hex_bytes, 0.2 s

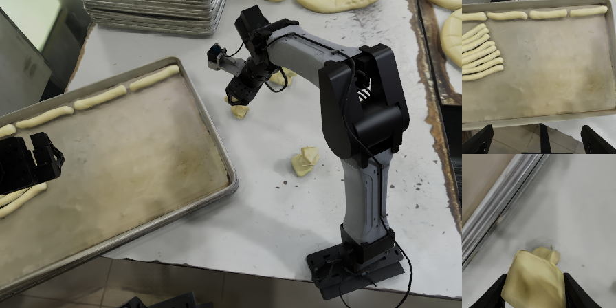R -24 633 476, -40 90 14, 48 7 88, 56. L -342 399 176, -14 89 44, 95 -1 32, 95. Camera 719, -6 90 43, 100 6 0

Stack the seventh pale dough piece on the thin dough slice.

7F78008218008008006CE800800800800800800000
